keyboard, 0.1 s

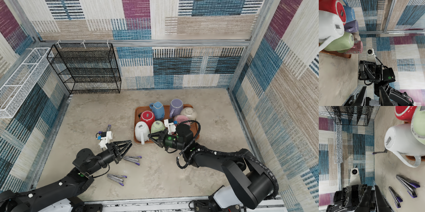R -53 719 405, -90 23 37, 24 97 -2, 7. L -144 688 352, 82 0 57, 2 -100 -3, 22. Camera 883, -1 77 64, 100 2 0

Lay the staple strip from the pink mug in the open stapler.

R> a2 s2 j1 x3 L> d4 f1 w1 x1
